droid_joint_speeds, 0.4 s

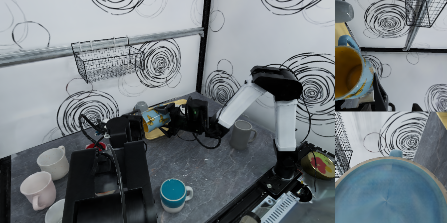R joints 39 107 45 56 15 90, 414 -21 170, 90 41 -11, -9 -7 -99, 85. L joints -22 82 31 52 20 -91, 364 94 244, 74 -67 2, 0 3 100, 40. Camera -140 326 615, 69 -49 -54, -58 -82 0

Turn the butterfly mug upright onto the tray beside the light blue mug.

[-0.01, 0.00, 0.00, -0.02, -0.01, -0.02, 0.53, 0.00, 0.00, 0.00, 0.00, 0.00, 0.00, 0.58]
